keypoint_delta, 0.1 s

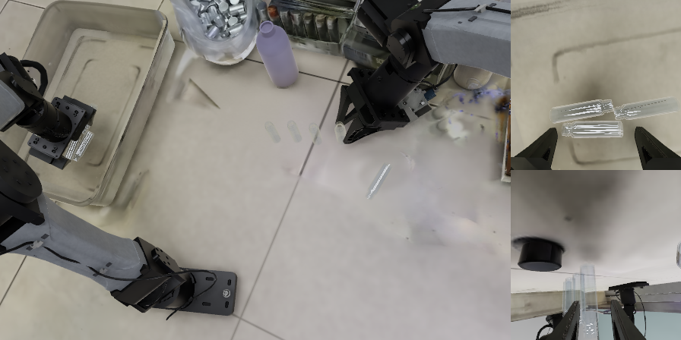R -21 647 283, -62 73 -27, 32 -7 -94, 33. L -550 662 331, -26 96 14, 44 -1 90, 81. Camera 696, -25 91 32, 97 26 0

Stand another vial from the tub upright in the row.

R494427500494497517505512511 L501513498508503497502500490
